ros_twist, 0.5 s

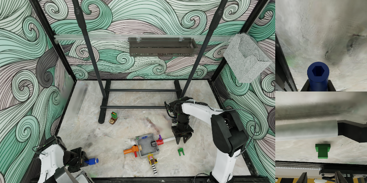R 211 -181 68, -49 -6 -87, 14 -99 -1, 36. L 111 333 55, 5 -35 -93, 99 15 0, 20. Camera -52 74 844, 63 -1 -78, -1 -100 1

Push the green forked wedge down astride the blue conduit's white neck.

right_twist: {linear: {x: -0.024, y: -0.005, z: -0.041}, angular: {x: 0.00, y: 0.00, z: 0.00}}
right_gripper: {position: 0.036}
left_twist: {linear: {x: 0.001, y: 0.001, z: 0.000}, angular: {x: 0.00, y: 0.00, z: 0.00}}
left_gripper: {position: 0.000}
